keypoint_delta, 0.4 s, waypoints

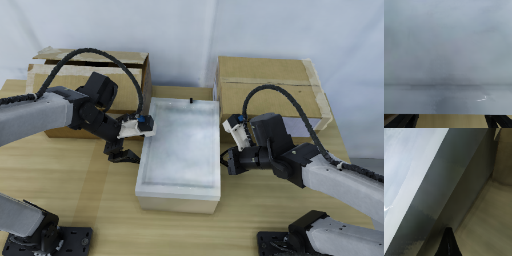R 116 631 324, -61 73 32, 77 44 46, 0. L -105 617 347, 65 76 -2, -5 1 -100, 81. Camera 720, 5 83 56, 100 -6 0

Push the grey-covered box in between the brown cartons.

R520462477514510509516509505 L473497494500500503497504494
